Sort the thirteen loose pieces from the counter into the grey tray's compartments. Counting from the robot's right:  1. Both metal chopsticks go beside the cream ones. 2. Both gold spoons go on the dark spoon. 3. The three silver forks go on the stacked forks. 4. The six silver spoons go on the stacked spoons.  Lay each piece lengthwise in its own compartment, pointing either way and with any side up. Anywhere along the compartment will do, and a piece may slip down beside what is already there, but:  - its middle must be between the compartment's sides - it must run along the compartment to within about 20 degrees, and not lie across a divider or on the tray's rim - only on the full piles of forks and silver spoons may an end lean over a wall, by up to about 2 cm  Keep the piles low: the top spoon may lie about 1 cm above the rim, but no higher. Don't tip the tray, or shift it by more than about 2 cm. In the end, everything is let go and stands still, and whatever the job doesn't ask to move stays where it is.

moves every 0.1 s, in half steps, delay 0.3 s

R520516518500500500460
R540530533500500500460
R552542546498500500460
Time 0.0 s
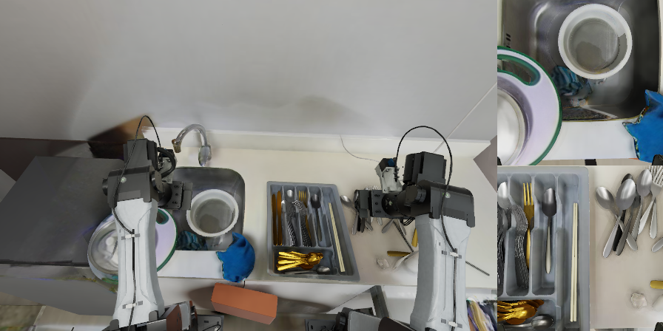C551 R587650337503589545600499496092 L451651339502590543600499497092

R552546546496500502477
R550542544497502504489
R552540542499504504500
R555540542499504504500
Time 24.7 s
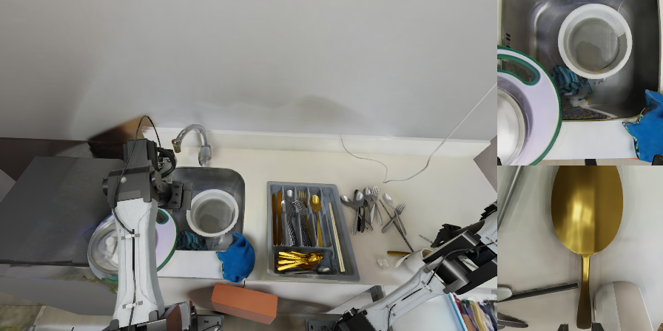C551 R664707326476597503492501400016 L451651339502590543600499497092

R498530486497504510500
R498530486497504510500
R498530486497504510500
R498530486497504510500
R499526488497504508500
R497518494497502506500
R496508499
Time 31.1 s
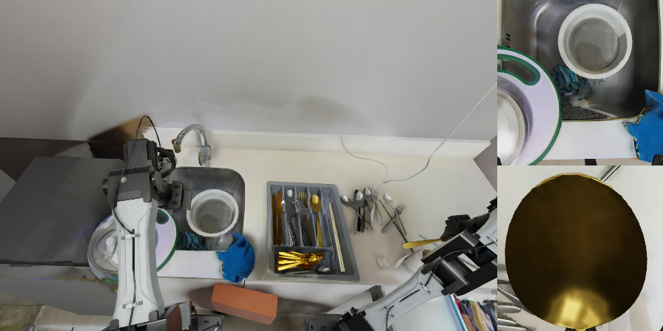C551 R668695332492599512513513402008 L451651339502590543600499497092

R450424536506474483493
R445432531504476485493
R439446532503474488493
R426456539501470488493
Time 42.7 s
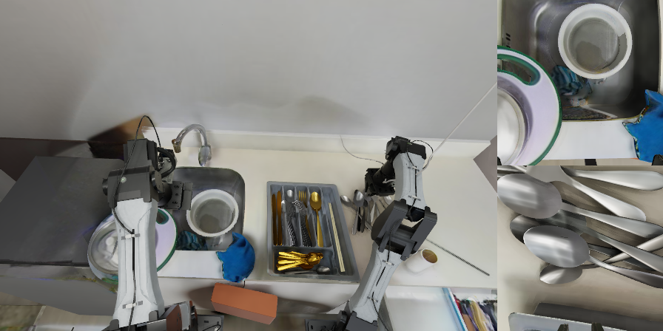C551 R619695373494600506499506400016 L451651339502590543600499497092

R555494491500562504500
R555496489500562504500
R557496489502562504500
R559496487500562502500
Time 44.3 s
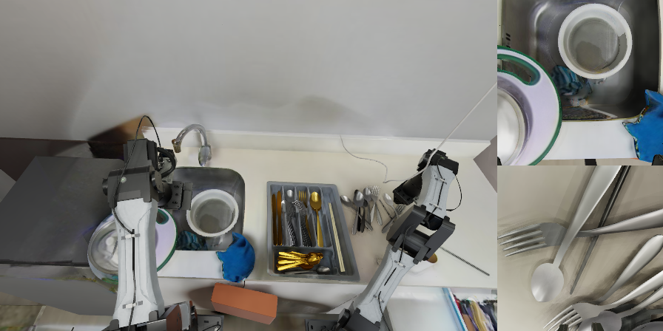C551 R648702369504599513415510449016 L451651339502590543600499497092

R512526486494512503500
R514528486494510503500
R515532488494508503500
R515528490496508500500
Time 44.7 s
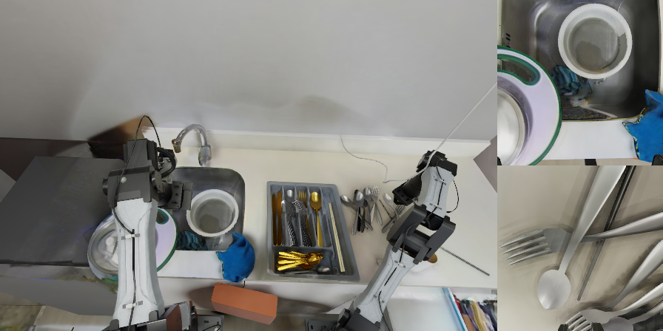C551 R649704369505599513413511452016 L451651339502590543600499497092

R515524490498508500500
R512522486496508500500
R510516485496508502500
R510512485496508500500
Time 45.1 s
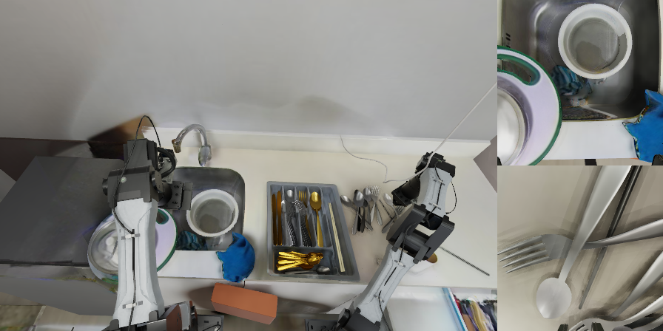C551 R649707370505599513412510453016 L451651339502590543600499497092

R510512487496508500500
R510512487496508502500
R508510487496506502500
R510510487496506500500
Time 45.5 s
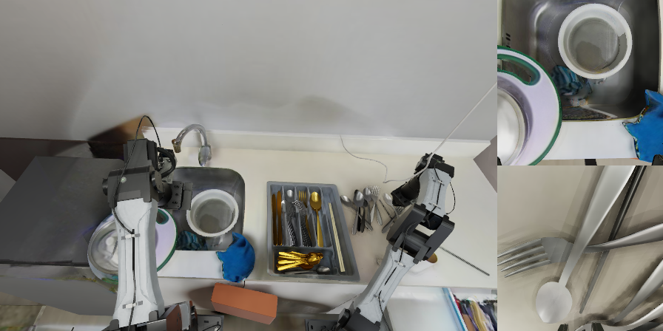C551 R650708369505599512412510453016 L451651339502590543600499497092

R511506489498506500500
R510506487498508500500
R508506487496508500500
R508506487496508500500
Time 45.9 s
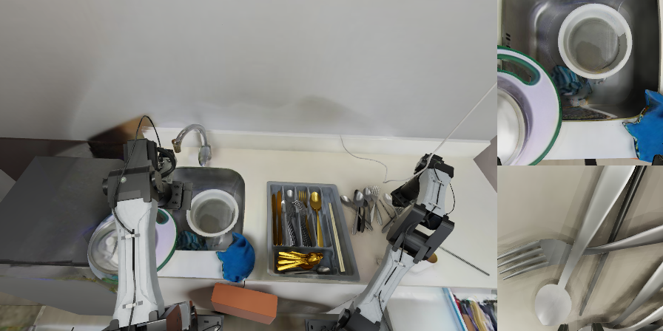C551 R650708369505599512412510453016 L451651339502590543600499497092

R508506487496506500500
R510506487498506500500
R508506487498506500500
R508506487496506502500
R508502487498506500500
R511502491498506500500
R511502489498506500500
R511502489498506500500
R511502489498506500500
R511502489498506500500
R511502489498506500500
R511502489498506500500
R511502489498506500500
R511502489498506500500
R511502489498506500500
R524510481498508500507
R538518477498510500507
R532518480498508500500
R519528492
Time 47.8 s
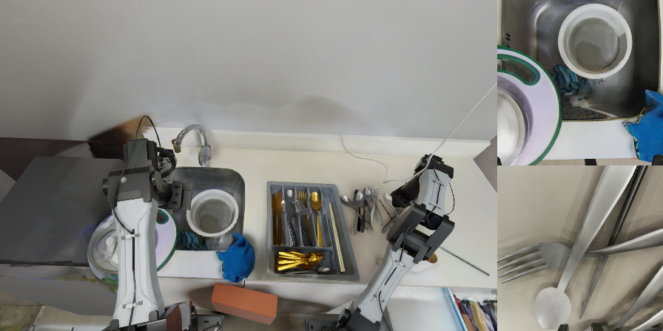C551 R651709369505599512412509454018 L451651339502590543600499497092

R507530505500500500500
R497536506
R492540503496496502500
R490534501496496502500
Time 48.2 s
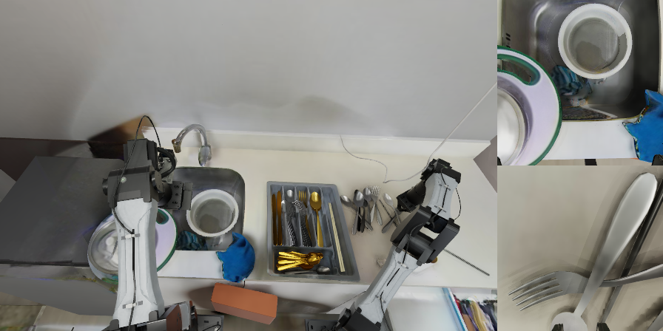C551 R656711366506599512410511458022 L451651339502590543600499497092

R490528501
R490526503
R488528503
R488530503
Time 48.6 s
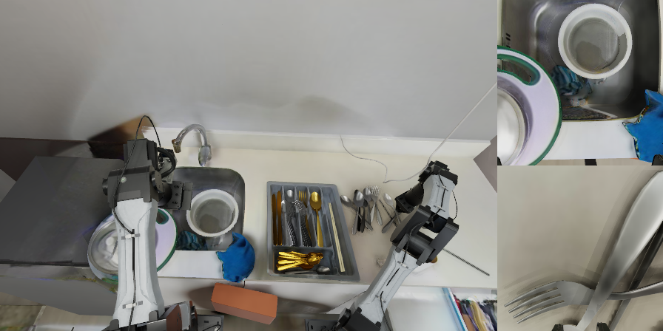C551 R656715367506599512410510458022 L451651339502590543600499497092

R486528504496496502500
R486526504496496502500
R488522503
R488518501
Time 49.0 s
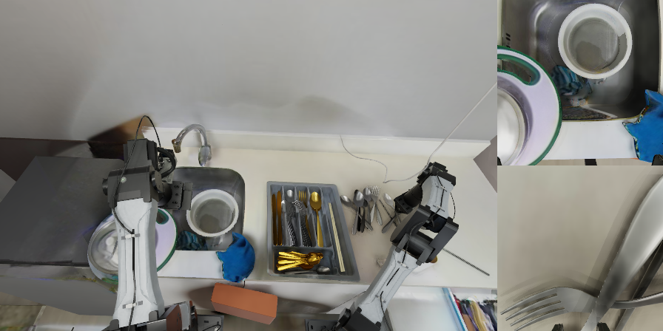C551 R656717367506599512410510458022 L451651339502590543600499497092

R488516501
R488514501
R488514501
R488514501
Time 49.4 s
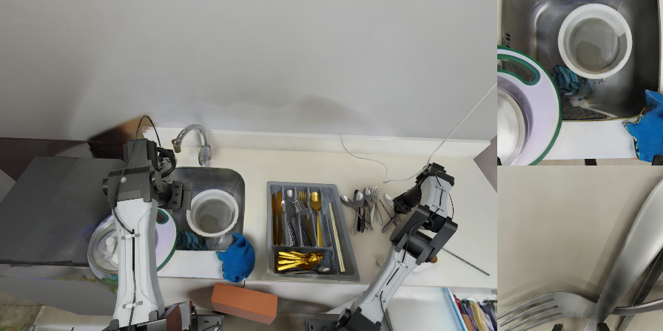C551 R656718367506599512410510457022 L451651339502590543600499497092

R488514501
R488514499
R490514499
R488514499
R488512499499498504507
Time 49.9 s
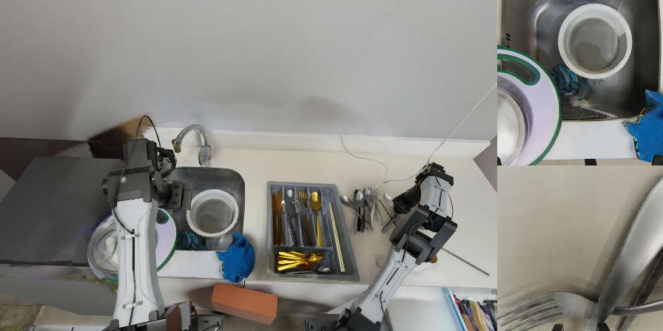C551 R656718368506599512410511457022 L451651339502590543600499497092

R488512499497498504507
R486514498497498506500
R486514500497498506500
R486514500499498506500
R488512501
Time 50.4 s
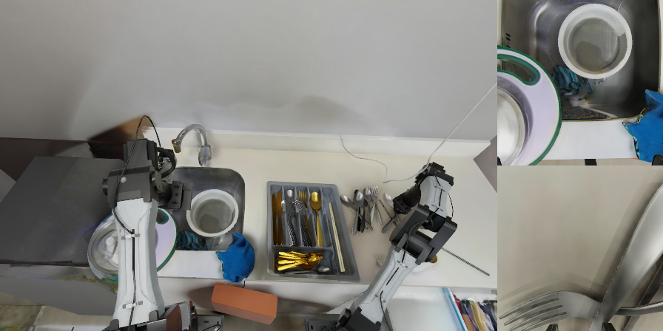C551 R657718368507599512410512457028 L451651339502590543600499497092

R486514500497498506500
R486514498497498506500
R488514499499498506500
R486514500499498506500
R486514500497498506500
R486514498497498506500
R486514500499498506500
R486514500499498506500
R486514498497498506500
R484504498497498506500
R482494498497498506500
R482490500
R489486505
R495484509
R499484508
R499484510
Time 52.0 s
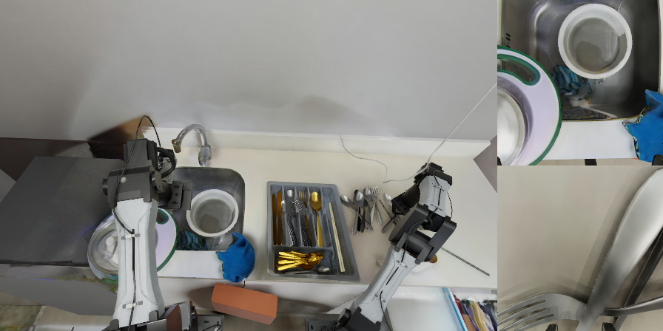C551 R654718367505599509410509456028 L451651339502590543600499497092

R499484510
R499484510
R499484510
R499484510
R499484510
R499484510
R499484510
R499484510
R499484510
R499486510
R499486508
R499486508
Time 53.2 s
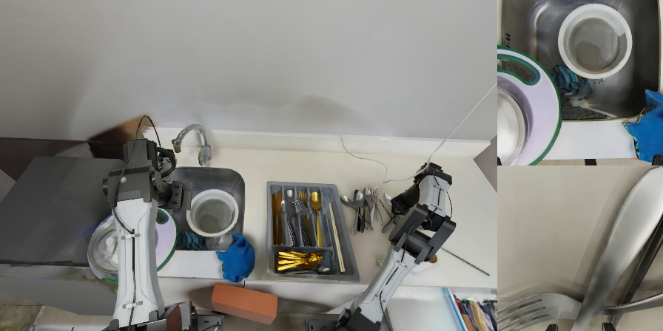C551 R654718367505599509411508456028 L451651339502590543600499497092

R499486508
R499486508
R499486508
R499486508
R499486508
R501488508
R499488508
R499488508
R499490506
R499490506
R499492506
R499492506
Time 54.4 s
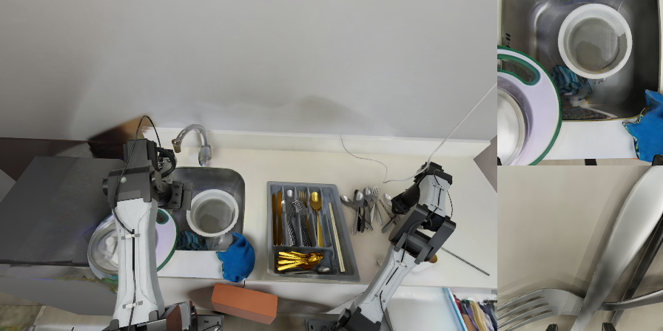C551 R654717367505599509411509456028 L451651339502590543600499497092

R501498506
R501502508
R503508506
R502512504
R502514504
R500516502
R500516500
R498516498
R498516498
R498514498
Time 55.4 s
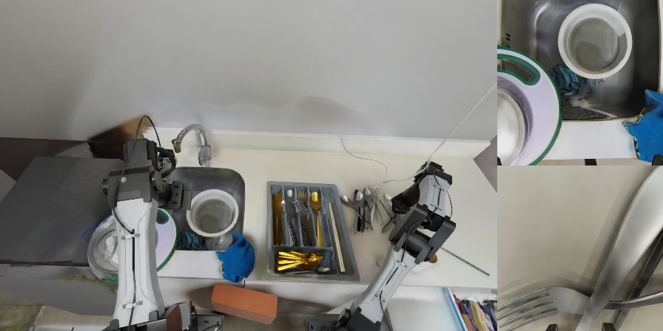C551 R655717368506599511411510456028 L451651339502590543600499497092

R498512498
R498512498
R498512498
R498512498
R498512498
R498512498
R498512496
R498510496
R500506496
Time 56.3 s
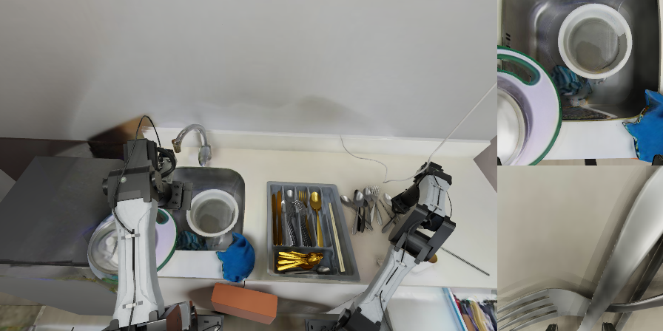C551 R655718368506599511411510456028 L451651339502590543600499497092

R502504498
hold
R502502498
hold
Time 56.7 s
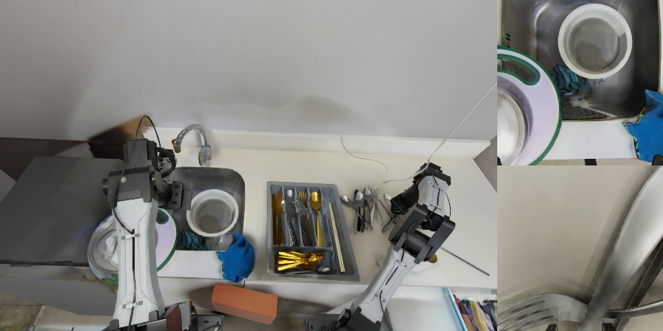C551 R655719368505599510411509456028 L451651339502590543600499497092

hold
hold
R502500498500500500472
R502500498500500500472
R500500498500500500491
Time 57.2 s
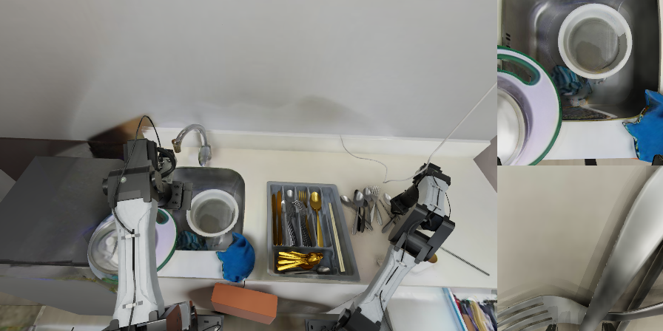C551 R655719368505599510411509456028 L451651339502590543600499497092

R501500496500500500492
R501500496500500500492
R501500496500500500492
hold
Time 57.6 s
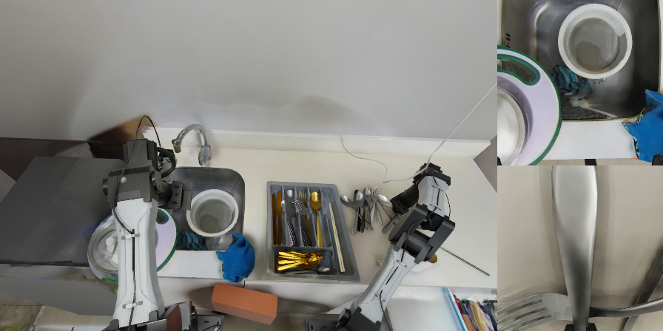C551 R654719368504599511411509456009 L451651339502590543600499497092

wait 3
R502474504503500496492
R507448511509500491492
R511432511513500488492
R514414512516500486492
R504398501511498491492
R495386489503496496492
R491378491505480493492
R497372504510464487492
R481382506510452487492
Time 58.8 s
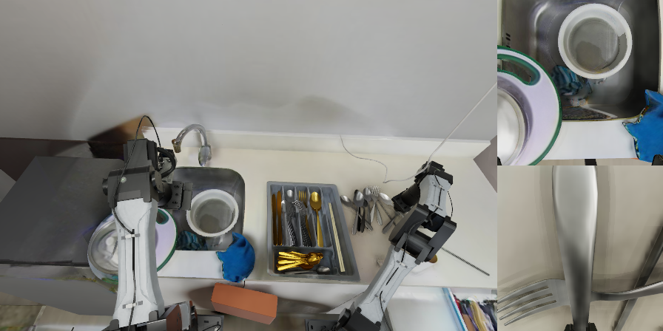C551 R654715367504599511411508456009 L451651339502590543600499497092

R471384512510446487492
R447404515509444489492
R434416522509442489492
R422430522507442491492
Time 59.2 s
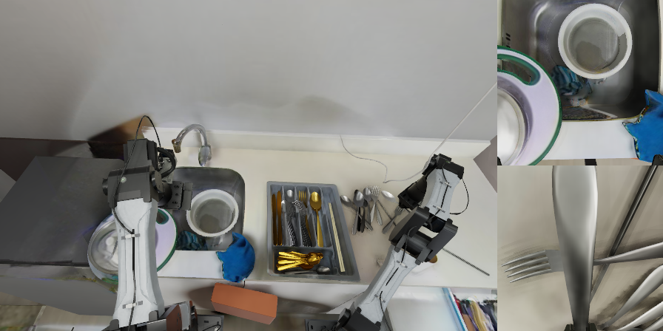C551 R651703365502600508420506440009 L451651339502590543600499497092

R420442520505442491492
R419452516505444493492
R422454518507444491492
R421454516507444491492
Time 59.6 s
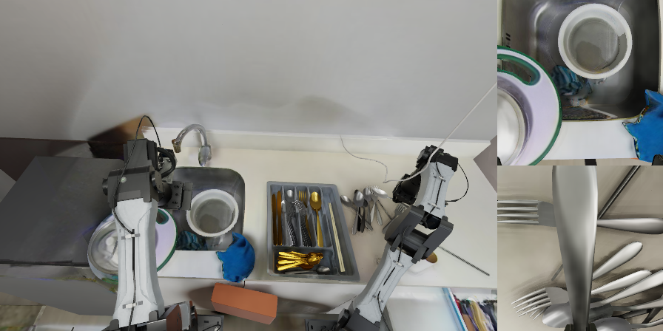C551 R640697368501600508441507420009 L451651339502590543600499497092

R419454514509444491492
R419454512509444493492
R420456508507444493492
R420456508509444493492
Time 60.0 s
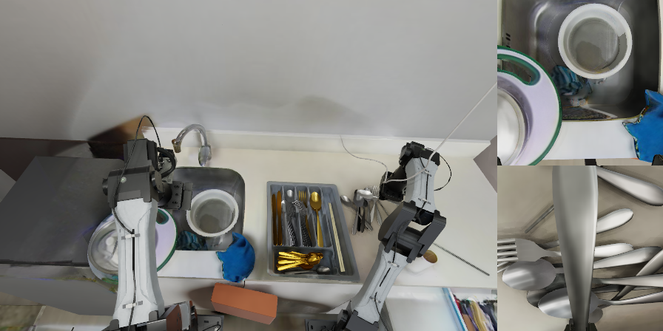C551 R627697371499600507466506406008 L451651339502590543600499497092

R420458506509444493492
R420458502509444493492
R421458500509444493492
R421458498509444493492
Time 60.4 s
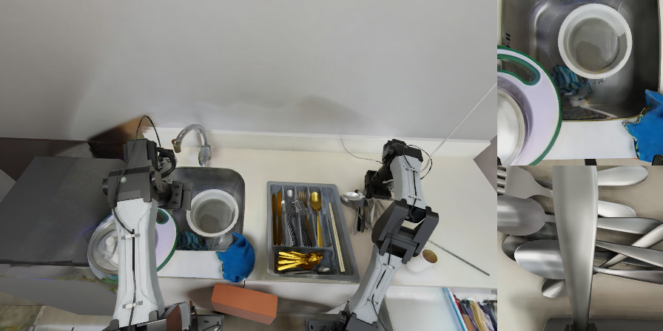C551 R613697372498600505494505400008 L451651339502590543600499497092

R421458496509444495492
R423460493509446495492
R422460491509446495492
R422462487509446495492
